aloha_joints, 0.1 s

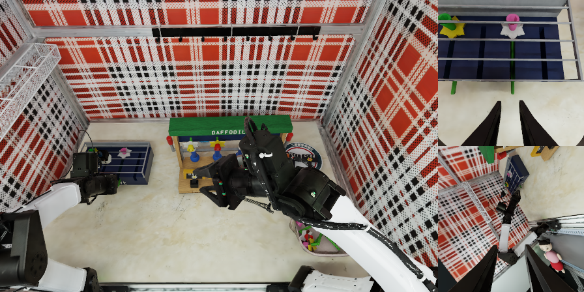R joints 49 64 81 -48 -17 102, 178 -29 383, 33 81 -48, -52 -27 -81, 44. L joints 5 84 43 -15 3 4, 357 324 83, 56 0 -83, 0 -100 0, 31. Camera -130 -72 877, 64 1 -77, 0 -100 -1
[0.086, 1.468, 0.759, -0.263, 0.051, 0.062, 0.33, 0.859, 1.122, 1.420, -0.832, -0.288, 1.778, 0.48]

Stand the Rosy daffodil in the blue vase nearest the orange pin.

[0.081, 1.503, 0.757, -0.230, 0.047, 0.061, 0.32, 0.859, 1.122, 1.420, -0.832, -0.288, 1.778, 0.48]
